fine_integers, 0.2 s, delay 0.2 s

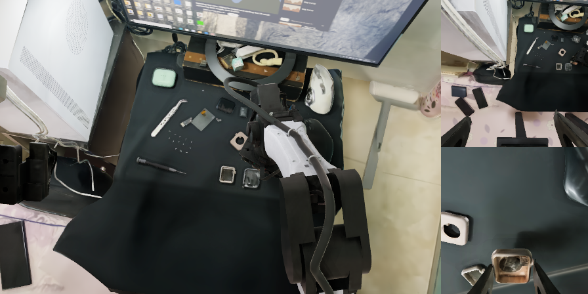R 415 -92 44, 3 0 -100, -37 -93 -1, 40. L 277 250 437, 46 1 -89, 4 -100 0, 92. Camera 173 -28 949, 28 4 -96, 13 -99 0
41546,-9199,4401,-30847,5836,-409,3955,27741,25042,43715,-30469,-557,-7391,9180

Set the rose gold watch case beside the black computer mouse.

38925,-12364,5754,-31420,1015,-301,3399,27745,25037,43721,-30467,-549,-7420,9180
